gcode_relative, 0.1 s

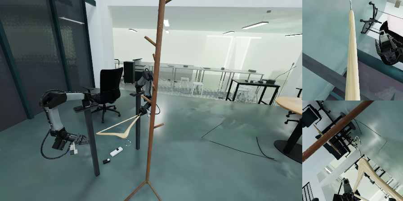R 258 -421 709, 57 73 -38, -66 13 -74, 60. L 284 74 773, 6 -88 -47, 30 -43 85, 12. Camera 1148 -680 1417, -63 67 -38, 71 70 5

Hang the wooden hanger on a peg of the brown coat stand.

T1 G91 G1 X0.0 Y0.0 Z0.0 A0.0 B0.0 C0.0 S60.0
T2 G91 G1 X0.7 Y-7.8 Z7.8 A0.6 B-2.7 C-0.8 S0.0
